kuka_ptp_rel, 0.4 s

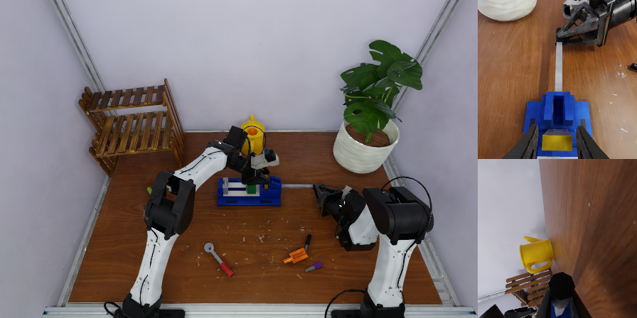R joints 2 119 27 78 -18 91, 423 -234 45, 90 35 -25, -26 -1 -96, 19. L joints -26 134 112 -39 45 53, 436 -44 100, -1 -78 -63, -100 2 0, 39. Camera -108 43 882, 63 1 -78, 0 -100 -1

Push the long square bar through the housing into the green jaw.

R: PTP_REL {A1 0.07, A2 0.02, A3 0.00, A4 0.02, A5 0.07, A6 0.01}
R: GRIP(17.2)
L: PTP_REL {A1 0.00, A2 0.00, A3 0.00, A4 0.31, A5 0.01, A6 0.00}
L: GRIP(36.1)
